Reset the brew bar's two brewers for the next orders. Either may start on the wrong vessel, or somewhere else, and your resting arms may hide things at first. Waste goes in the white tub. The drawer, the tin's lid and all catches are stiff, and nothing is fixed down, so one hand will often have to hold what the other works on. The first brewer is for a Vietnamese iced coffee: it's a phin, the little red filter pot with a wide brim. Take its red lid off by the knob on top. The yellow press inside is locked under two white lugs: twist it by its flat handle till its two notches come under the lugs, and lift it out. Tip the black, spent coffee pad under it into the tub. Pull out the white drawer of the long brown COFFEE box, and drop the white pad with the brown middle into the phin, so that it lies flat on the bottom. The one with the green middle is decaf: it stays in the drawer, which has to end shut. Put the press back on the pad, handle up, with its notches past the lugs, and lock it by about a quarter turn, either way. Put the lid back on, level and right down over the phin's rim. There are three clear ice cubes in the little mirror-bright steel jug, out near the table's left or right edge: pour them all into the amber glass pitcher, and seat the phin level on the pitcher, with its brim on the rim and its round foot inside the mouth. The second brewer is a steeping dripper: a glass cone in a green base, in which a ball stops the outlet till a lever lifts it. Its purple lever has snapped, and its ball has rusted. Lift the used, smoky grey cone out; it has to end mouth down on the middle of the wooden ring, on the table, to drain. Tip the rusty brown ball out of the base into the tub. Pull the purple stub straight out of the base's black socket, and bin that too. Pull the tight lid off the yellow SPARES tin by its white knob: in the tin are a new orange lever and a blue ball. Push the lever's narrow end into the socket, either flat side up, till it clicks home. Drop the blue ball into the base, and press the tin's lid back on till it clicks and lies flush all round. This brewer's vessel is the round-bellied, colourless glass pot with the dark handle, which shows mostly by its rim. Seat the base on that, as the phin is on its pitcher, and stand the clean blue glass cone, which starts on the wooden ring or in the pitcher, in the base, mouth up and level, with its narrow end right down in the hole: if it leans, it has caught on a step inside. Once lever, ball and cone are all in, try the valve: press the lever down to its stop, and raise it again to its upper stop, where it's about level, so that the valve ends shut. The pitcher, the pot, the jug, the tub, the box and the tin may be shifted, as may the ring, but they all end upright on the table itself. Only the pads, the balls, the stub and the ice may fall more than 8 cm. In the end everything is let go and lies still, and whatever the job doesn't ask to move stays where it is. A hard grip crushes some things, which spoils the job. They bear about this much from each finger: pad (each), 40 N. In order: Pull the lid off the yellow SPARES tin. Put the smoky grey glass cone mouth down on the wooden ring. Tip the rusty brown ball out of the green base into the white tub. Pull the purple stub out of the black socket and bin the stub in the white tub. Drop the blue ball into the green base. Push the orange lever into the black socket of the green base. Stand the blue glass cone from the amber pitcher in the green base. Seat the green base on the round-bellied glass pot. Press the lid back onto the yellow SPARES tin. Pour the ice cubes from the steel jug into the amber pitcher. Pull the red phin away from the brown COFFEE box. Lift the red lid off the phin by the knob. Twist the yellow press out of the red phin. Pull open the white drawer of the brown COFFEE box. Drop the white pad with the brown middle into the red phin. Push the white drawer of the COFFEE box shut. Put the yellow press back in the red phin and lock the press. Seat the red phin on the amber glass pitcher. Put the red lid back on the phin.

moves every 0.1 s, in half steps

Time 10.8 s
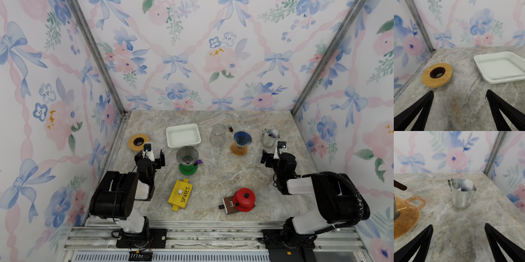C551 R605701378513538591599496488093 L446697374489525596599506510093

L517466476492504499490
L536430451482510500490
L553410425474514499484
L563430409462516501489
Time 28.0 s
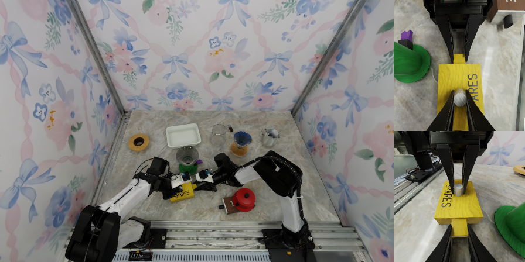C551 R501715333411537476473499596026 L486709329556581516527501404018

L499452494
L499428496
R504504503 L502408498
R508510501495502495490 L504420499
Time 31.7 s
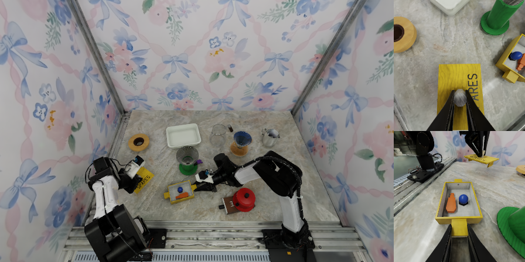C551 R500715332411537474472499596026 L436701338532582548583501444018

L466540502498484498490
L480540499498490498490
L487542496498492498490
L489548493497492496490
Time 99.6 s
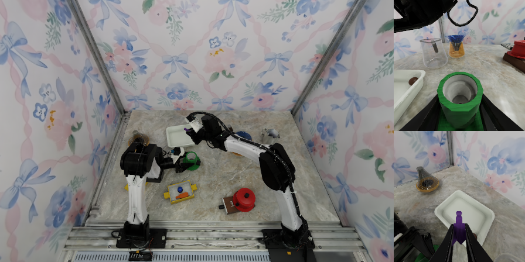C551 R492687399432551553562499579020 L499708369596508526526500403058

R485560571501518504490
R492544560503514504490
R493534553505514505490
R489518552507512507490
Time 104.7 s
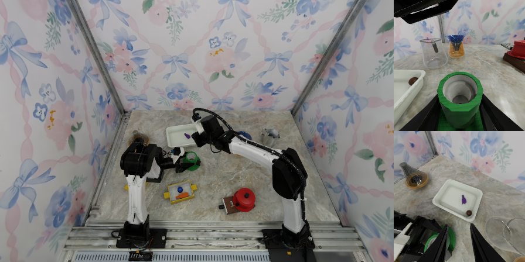C551 R502681387453564560580502560040 L499708369596508526526500403058

R533470395483520494500
R528480393481520492500
R526490394481522492500
R519496395481522490500
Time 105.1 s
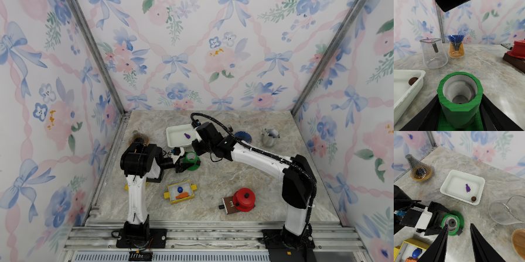C551 R503679373459571558584504555040 L499708369596508526526500403058

R515502397481524490500
R513506397481524490500
R505508402483524490500
R500506409483524492500
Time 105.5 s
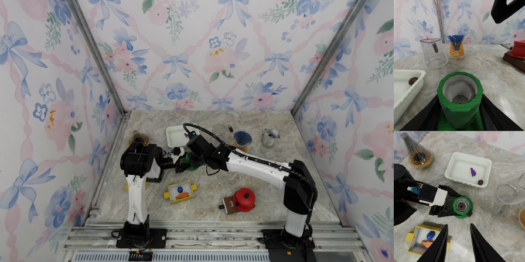C551 R500683357468579553588503548040 L499708369596508526526500403058

R493506416485524494500
R499502446489520495500
R496524450489520491500
R493542448488520487500
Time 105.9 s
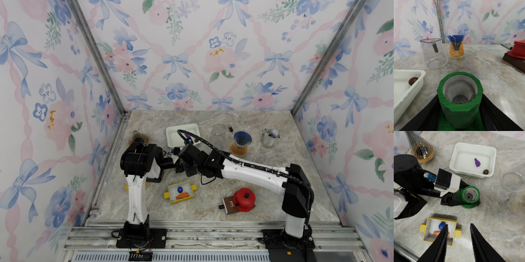C551 R496684347472581551591505542040 L499708369596508526526500403058

R482550436486520486500
R489538447489514489500
R492540453491516491500
R495544458493518491500
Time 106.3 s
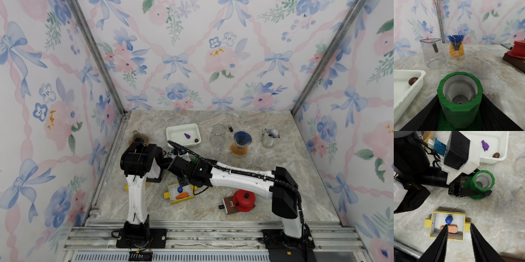C551 R491691339477585547593505537040 L499708369596508526526500403058

R486550457493518491500
R491544461493512491500
R495540464495510491500
R501530474495510493500
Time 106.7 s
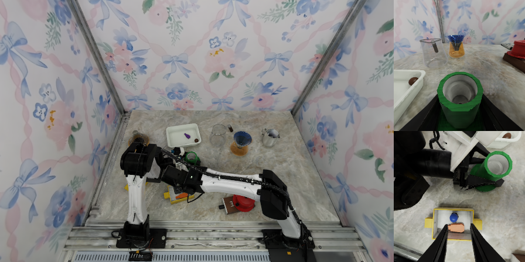C551 R487699333481588544594504533040 L499708369596508526526500403058

R497526478497510492500
R501526478497508492500
R503524477497508490500
R508520481499506492500
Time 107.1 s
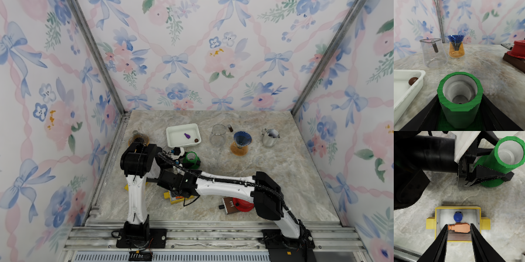C551 R485703331483589543595504530040 L499708369596508526526500403058

R508514485499506492500
R510514485499504492500
R508516485499504492500
R508518483499504490500
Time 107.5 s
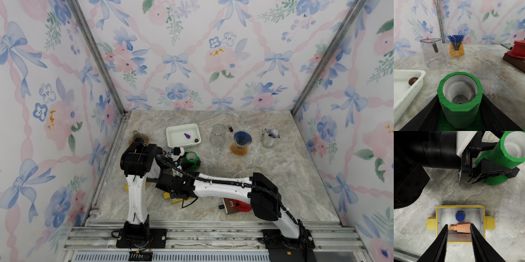C551 R484705329484589542596504529040 L499708369596508526526500403058

R510512487499504492500
R513506488499504492500
R517502492501502492500
R517502492501502492500
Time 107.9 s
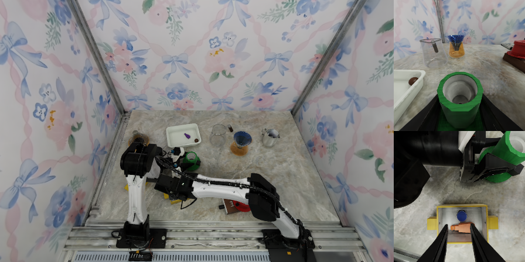C551 R483706329484589542596504528040 L499708369596508526526500403058

R515502492501502492500
R517502492501502492500
R515502494501502492500
R510500497
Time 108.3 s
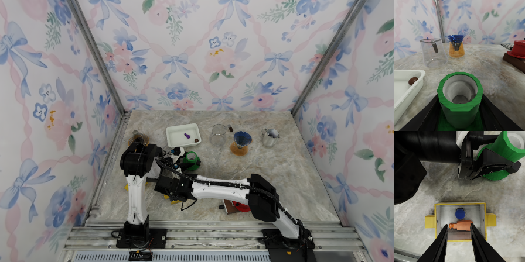C551 R485706328487590542596501528040 L499708369596508526526500403058

R506498501
hold
hold
hold
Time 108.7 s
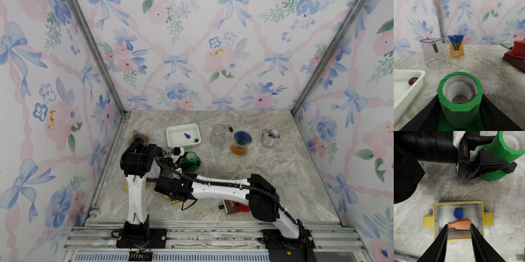C551 R485706328488590543596500527040 L499708369596508526526500403058

hold
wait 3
R497518504
R495532509500498500500
R495536511
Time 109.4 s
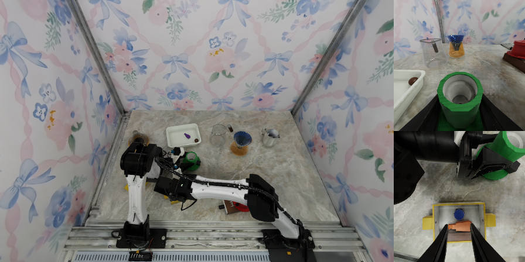C551 R484708328488590543596500527040 L499708369596508526526500403058

R498540512
R502538512
R502536512498496500500
R504532512
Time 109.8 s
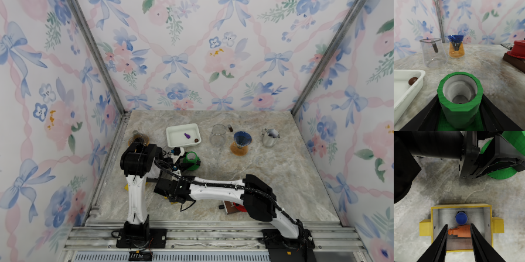C551 R484711329487589543596500527040 L499708369596508526526500403058

R504530514
R502530514
R502532512
R503534510
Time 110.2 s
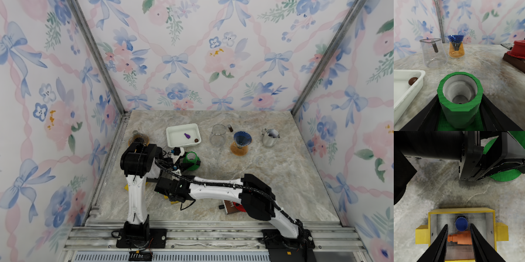C551 R483714330487589543596501528040 L499708369596508526526500403058

R505528507
R507522505
R506518503
R506516501
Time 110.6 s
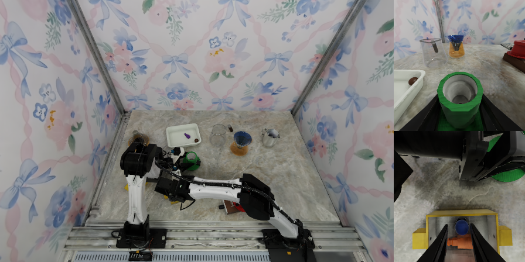C551 R483715331487589543596501528040 L499708369596508526526500403058

R508516501
R508516501
R506514501
R500506500
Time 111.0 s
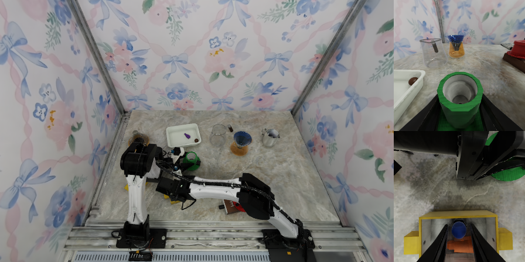C551 R484717331488590543596500528040 L499708369596508526526500403058

R498502498498498500461
R497500496500498500461
R499500496500498500477
R500500498500500500477
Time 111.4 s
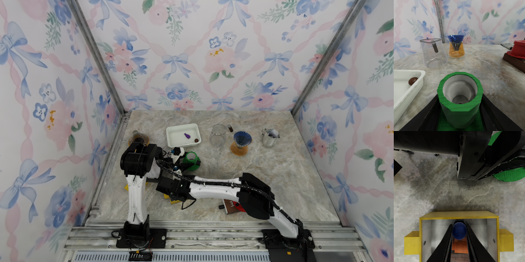C551 R484717331487590542596500529024 L499708369596508526526500403058

R500500498500500500477
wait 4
R500478500
R502456500
R502434500
R500412500
R496420503
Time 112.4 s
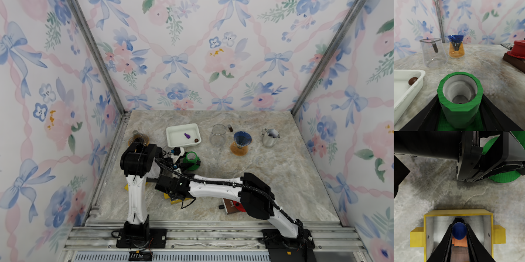C551 R484713331489590542596499529024 L499708369596508526526500403058

R500436500
R528420514505486505490
R552390528507470509490
R566370542510456515490
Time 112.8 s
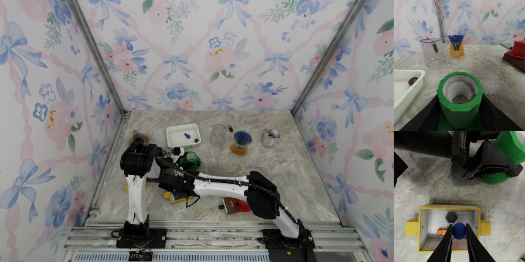C551 R491708332489591539593496536024 L499708369596508526526500403058

R556358557515450522490
R538378562517446524490
R527410555517442520490
R515436553514438518490
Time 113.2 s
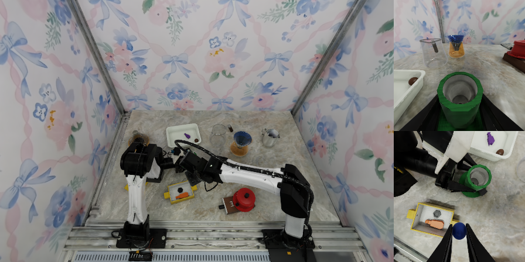C551 R501695342473588539583501555024 L499708369596508526526500403058

R509444553514436518490
R494442559517436520490
R482438563519436522490
R470444564519436524490
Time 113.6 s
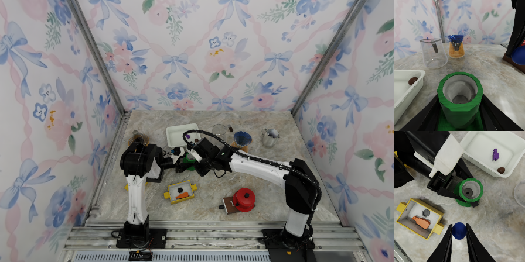C551 R505694352461586532566502575024 L499708369596508526526500403058

R462450565519434524490
R451466571519436524490
R442484568517440522490
R449490545514454518490
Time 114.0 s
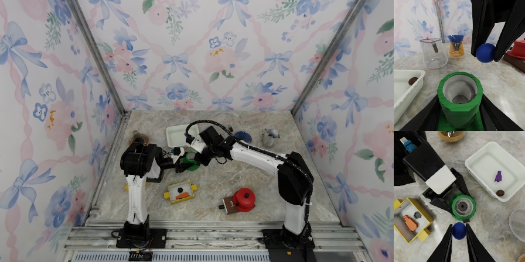C551 R503695364449582524546502589024 L499708369596508526526500403058

R454490532512462517490
R457482528512468517490
R458476534513472519490
R465480529510478517490
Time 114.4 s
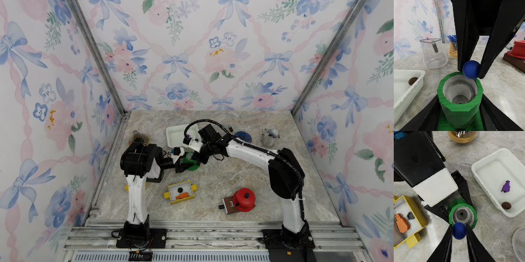C551 R499698367444581519533501594024 L499708369596508526526500403058

R473482526510484515490
R476478517508488513490
R474474514508490513490
R476472513508492513490
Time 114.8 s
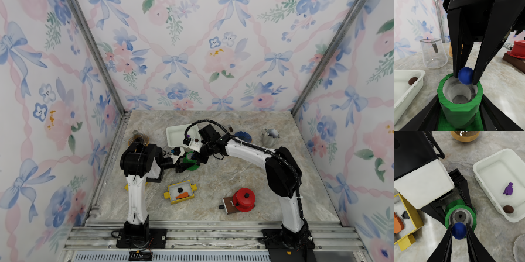C551 R499701368443580517529501596024 L499708369596508526526500403058

R477474513508494513490
R479478513506496511490
R481482511506496511490
R483486508503496510490
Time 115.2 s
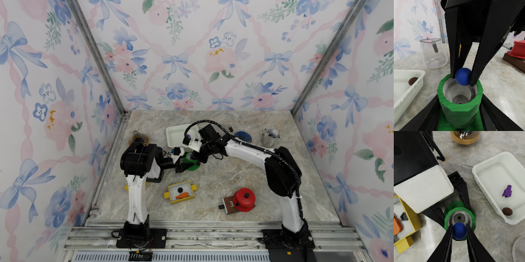C551 R498700369442579518528499596024 L499708369596508526526500403058

R483488508503496510490
R485492506503496510490
R487494506503496510490
R486494504501496508490
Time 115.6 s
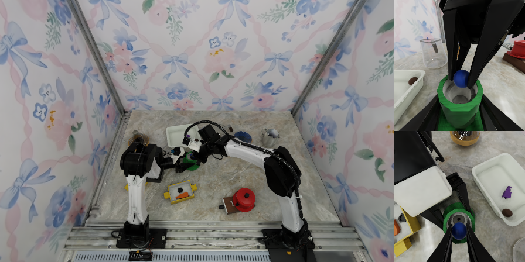C551 R498701369441579518528499596024 L499708369596508526526500403058

R488492504501496508490
R488488504501496508490
R488486504501496508490
R488486504501496508490
